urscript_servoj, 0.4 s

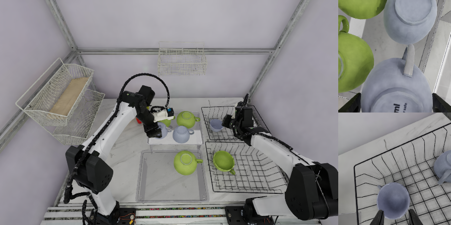R joints 6 85 55 -9 8 24, 431 -281 157, 78 -5 -62, -25 -94 -24, 31. L joints -22 104 106 -78 19 50, 335 105 210, 9 -38 -92, -97 -25 1, 81. Camera -55 59 796, 64 -1 -76, -1 -100 1
servoj([0.1010, 1.4891, 0.9598, -0.1488, 0.1318, 0.4187]) # right
rq_move(170) # right
servoj([-0.3906, 1.8175, 1.8509, -1.3577, 0.3244, 0.8747]) # left
rq_move(32) # left

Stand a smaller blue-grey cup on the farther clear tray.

servoj([0.0727, 1.7443, 1.2366, -0.4846, 0.3017, 0.6825]) # right
rq_move(168) # right
rq_move(143) # left
